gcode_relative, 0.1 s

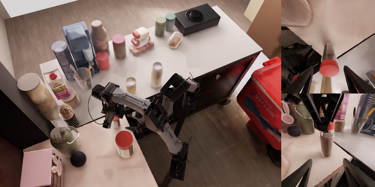R 331 96 46, 98 16 -11, 17 -99 2, 77. L 398 110 122, -2 0 -100, 100 -4 -2, 74. Camera 125 590 1209, 14 -51 -85, -96 -26 0

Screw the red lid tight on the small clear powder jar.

T1 G91 G1 X9.6 Y2.2 Z-1.4 A0.1 B-0.6 C0.1 S76.1
T2 G91 G1 X0.0 Y0.0 Z0.0 A0.0 B0.0 C0.0 S66.4
